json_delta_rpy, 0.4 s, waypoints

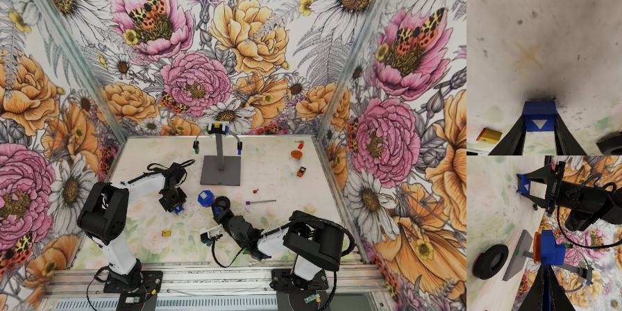R 234 11 125, 77 61 -18, 0 28 96, 7. L 284 189 20, -2 -3 -100, 64 -77 1, 38. Camera -140 -58 887, 64 -1 -77, -1 -100 0

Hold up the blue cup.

{"right": {"position": {"x": 0.3, "y": -0.4, "z": -1.1}, "rotation": {"roll": -0.1, "pitch": 0.0, "yaw": -0.1}, "grip": 0.00}, "left": {"position": {"x": 2.2, "y": -0.9, "z": -3.3}, "rotation": {"roll": -0.5, "pitch": -0.2, "yaw": 0.2}, "grip": 0.00}}
